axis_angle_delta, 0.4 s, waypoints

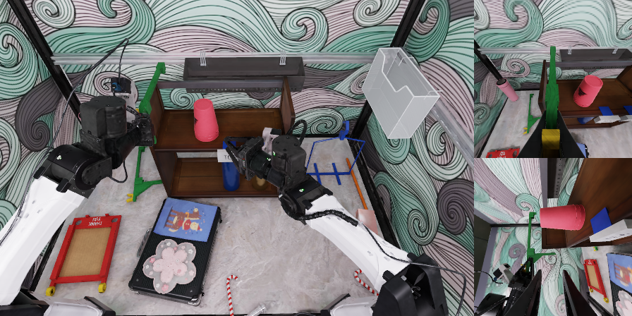R 359 -35 365, 68 73 -10, -6 -8 -99, 32. L 381 178 441, 94 -3 -34, -4 -100 -1, 13. Camera -127 -54 880, 65 0 -76, -1 -100 -1

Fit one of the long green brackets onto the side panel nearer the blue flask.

right position: -0.1 0.1 0.2; rotation: 0.50 -0.68 -0.54 0.3; gripper: 3.2
left position: 1.1 0.6 -0.5; rotation: -0.21 -0.36 0.91 2.3; gripper: 0.0
